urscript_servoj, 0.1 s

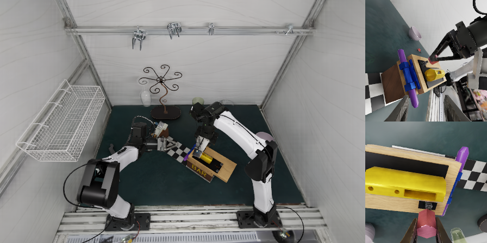R joints 41 117 123 -93 1 -113, 300 -56 195, 4 2 -100, 46 89 4, 22. L joints -9 89 46 10 73 -23, 304 88 192, 7 -99 -16, -57 -17 80, 45. Camera -135 66 887, 64 -2 -76, -2 -100 1
servoj([0.7085, 2.0501, 2.1451, -1.6169, 0.0169, -1.9791]) # right
rq_move(196) # right
servoj([-0.1636, 1.5534, 0.8045, 0.1732, 1.2806, -0.3952]) # left
rq_move(133) # left

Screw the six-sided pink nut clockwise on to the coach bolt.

servoj([0.7079, 2.0506, 2.1451, -1.6027, 0.0164, -1.9773]) # right
rq_move(255) # right
